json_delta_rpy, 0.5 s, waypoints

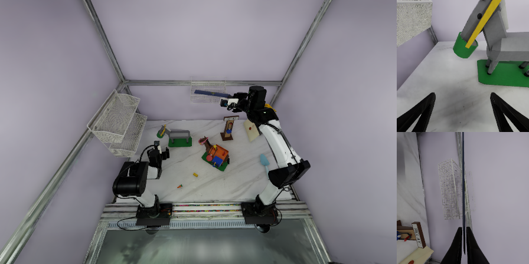R 486 -128 451, 86 44 -25, 33 -11 94, 5. L 380 329 81, 91 14 -39, 12 -99 -7, 95. Camera -125 63 892, 63 -2 -77, -1 -100 1

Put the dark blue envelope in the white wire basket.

{"right": {"position": {"x": 49.7, "y": 11.3, "z": -6.0}, "rotation": {"roll": -5.4, "pitch": -16.1, "yaw": 4.7}, "grip": 0.00}, "left": {"position": {"x": 0.0, "y": 0.0, "z": 0.1}}}
